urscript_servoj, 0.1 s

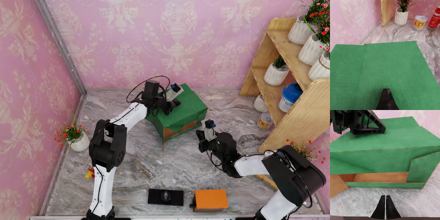R joints 30 96 29 50 -2 5, 373 -85 106, 81 50 -30, 50 -86 -9, 3. L joints -20 124 98 -10 37 26, 511 5 157, 38 -80 -46, -91 -42 -3, 0. Camera -117 69 891, 62 0 -78, 0 -100 0
servoj([0.5222, 1.6731, 0.5139, 0.8786, -0.0314, 0.0839]) # right
rq_move(247) # right
servoj([-0.3570, 2.1674, 1.7184, -0.1746, 0.6496, 0.4555]) # left
rq_move(255) # left

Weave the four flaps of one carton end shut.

servoj([0.6635, 1.4379, 0.6963, 0.2425, 0.0951, 0.3108]) # right
rq_move(216) # right
servoj([-0.3602, 2.1861, 1.7092, -0.2556, 0.6499, 0.4501]) # left
